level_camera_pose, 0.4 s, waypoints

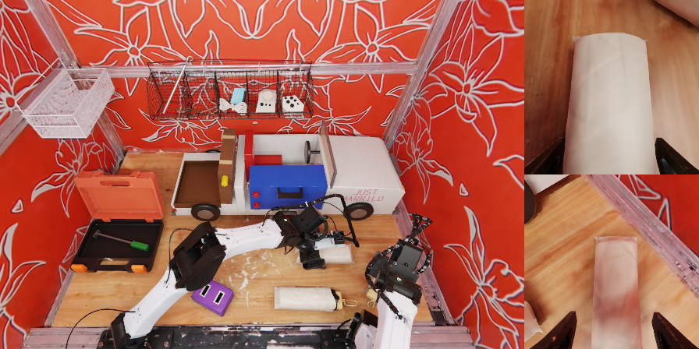R 372 801 307, 37 80 48, 79 0 -61, 71. L 186 855 377, 60 80 -1, -2 -1 -100, 79. Camera 874, -1 76 65, 100 1 0
R593700327537580548579500439071 L546714344560580499498499400079

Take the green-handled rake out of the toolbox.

R589697329534578552572513432062 L542699346562579505507502400039
